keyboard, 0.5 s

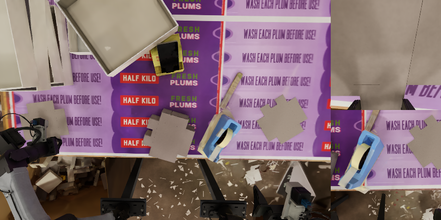R 306 539 -309, 0 88 48, 100 1 -1, 92. L -460 794 -249, 2 100 -5, 99 -2 16, 41. Camera 846, -1 99 -14, 100 1 0

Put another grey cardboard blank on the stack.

L> d69 r21 s5 e21 x10
